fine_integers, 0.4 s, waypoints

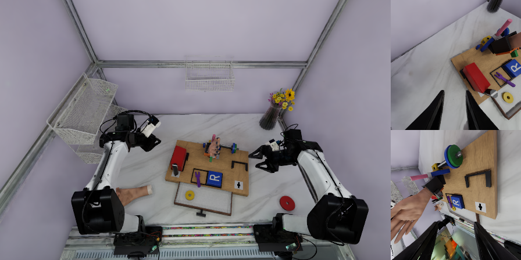R 266 -219 186, 25 67 -70, -39 -59 -71, 61. L 370 243 218, 52 -49 -70, -68 -74 1, 38. Camera -119 71 883, 63 -2 -77, -2 -100 1
26618,-21910,18552,-22646,5971,-936,6059,36978,24303,21765,24794,-9645,10343,3792

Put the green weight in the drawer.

33119,-22403,15940,-19964,9908,-472,6120,36962,24287,21759,24788,-9643,10337,3689
